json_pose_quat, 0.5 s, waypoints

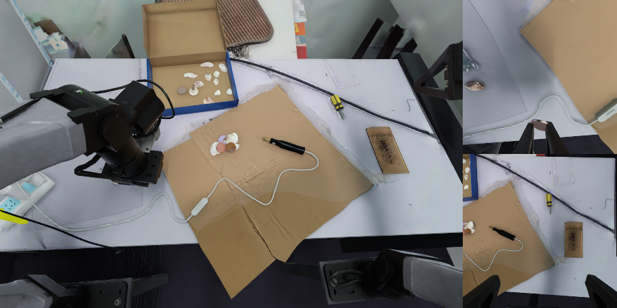R 276 -351 316, 47 2 -88, 1 -100 -2, 92. L 237 170 78, -1 0 -100, -18 -98 0, 14. Camera 61 7 564, 42 -6 -90, -7 -100 3
{"right": {"position": [0.276, -0.351, 0.316], "rotation": [0.009, -0.970, -0.004, -0.242], "gripper": 0.092}, "left": {"position": [0.237, 0.170, 0.078], "rotation": [0.000, -0.996, 0.091, 0.007], "gripper": 0.014}}

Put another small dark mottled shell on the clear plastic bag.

{"left": {"position": [0.214, 0.231, 0.049], "rotation": [-0.001, -0.955, 0.296, -0.001], "gripper": 0.011}}
